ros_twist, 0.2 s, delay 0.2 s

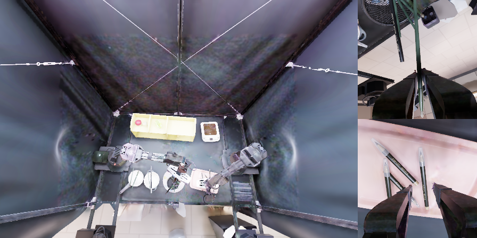R -167 -214 55, 2 0 -100, -4 100 0, 23. L -188 8 239, -49 16 -86, -53 -84 14, 5. Camera -216 3 1248, 44 -1 -90, 2 -100 2

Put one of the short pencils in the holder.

right_twist: {linear: {x: -0.023, y: 0.003, z: -0.021}, angular: {x: -0.03, y: -0.05, z: 0.13}}
right_gripper: {position: 0.022}
left_twist: {linear: {x: 0.000, y: 0.000, z: 0.000}, angular: {x: 0.00, y: 0.00, z: 0.00}}
left_gripper: {position: 0.000}
